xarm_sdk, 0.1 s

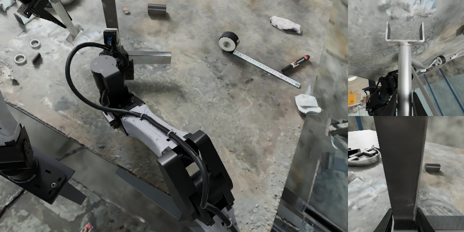R 381 276 96, 84 48 -24, 51 -86 6, 30. L 345 403 162, 24 -63 -74, 95 -3 32, 20. Camera 2 -3 716, 42 6 -91, 46 -88 15
right.set_servo_cartesian([380.8, 276.2, 96.4, 166.2, -75.7, 44.2])
right.set_gripper_position(277)
left.set_servo_cartesian([344.6, 402.6, 162.4, 156.2, 36.4, 73.8])
left.set_gripper_position(182)

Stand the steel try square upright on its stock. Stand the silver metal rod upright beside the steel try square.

right.set_servo_cartesian([375.6, 281.8, 96.9, 162.5, -84.9, 43.4])
right.set_gripper_position(0)
left.set_servo_cartesian([351.8, 413.0, 177.4, 164.4, 46.7, 94.2])
left.set_gripper_position(0)
